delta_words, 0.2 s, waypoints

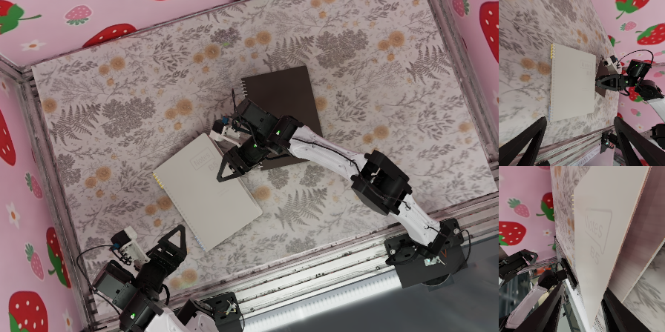R -56 1342 131, -65 52 -55, 42 85 32, 50. L -181 1248 -29, 29 61 73, 54 -74 40, 96. Camera 1422, 0 99 11, 100 0 0

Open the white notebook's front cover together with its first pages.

R up 2 near 1 cw 1 open 1 L right 0 tipaway 0
